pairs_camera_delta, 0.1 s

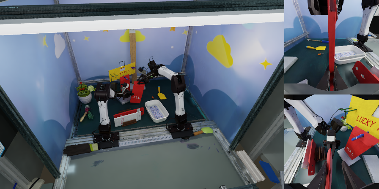R -32 -110 1384, -87 47 15, -18 -58 79, 38. L -86 -6 1434, 98 0 18, 14 60 -79, 9. Camera 1051, 0 -78 -62

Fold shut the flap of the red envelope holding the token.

R: position x=-1 y=+0 z=+6 rotation rx=+0.9 ry=+0.9 rz=-0.1 grip=-1 | L: position x=+0 y=+0 z=-2 rotation rx=+0.4 ry=+0.3 rz=-0.1 grip=-9
